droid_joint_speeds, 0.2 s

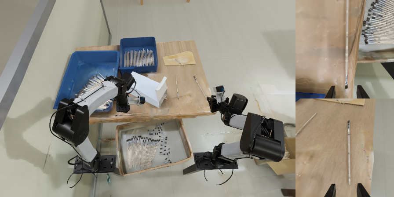R joints -21 83 19 27 -32 -21, 336 -340 58, 82 25 -51, 29 -96 0, 29. L joints -29 101 72 -61 2 57, 274 154 73, 0 -3 -100, -100 -7 0, 29. Camera -102 25 861, 49 0 -87, -3 -100 -2

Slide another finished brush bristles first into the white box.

[-0.01, 0.01, -0.03, 0.06, 0.03, 0.02, 0.69, 0.00, 0.00, 0.00, 0.00, 0.00, 0.00, 0.70]
